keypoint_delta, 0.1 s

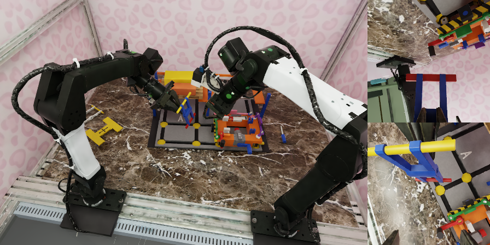R 85 495 506, -46 86 20, 46 4 89, 60. L -9 541 550, 76 61 -24, 48 -27 84, 11. Camera 746, 0 74 67, 100 0 0

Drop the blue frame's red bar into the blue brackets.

R500500500497500496502500504 L522525503496492469507480485
